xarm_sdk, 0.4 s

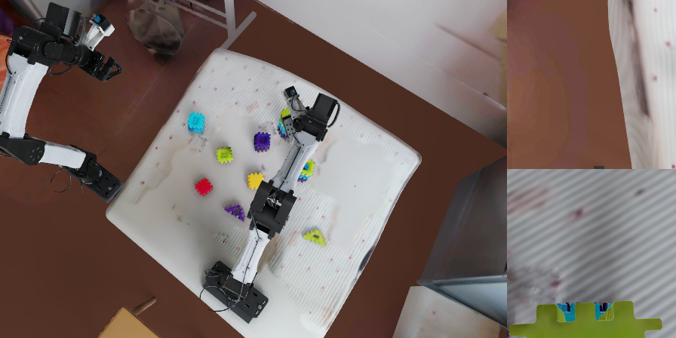R 525 -136 134, 30 56 -77, 88 -47 0, 49. L 274 352 315, 48 0 -87, 0 -100 0, 94. Camera 30 -353 1234, 25 18 -95, 60 -80 0
right.set_servo_cartesian([524.8, -136.4, 133.5, 179.9, -39.3, 61.8])
right.set_gripper_position(442)
left.set_servo_cartesian([274.1, 351.8, 315.3, 179.8, -29.0, -0.2])
left.set_gripper_position(848)

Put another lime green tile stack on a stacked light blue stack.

right.set_servo_cartesian([524.7, -131.5, 119.6, 180.7, -39.4, 61.3])
right.set_gripper_position(288)
left.set_servo_cartesian([274.1, 351.7, 315.4, 179.8, -29.0, -0.2])
left.set_gripper_position(850)
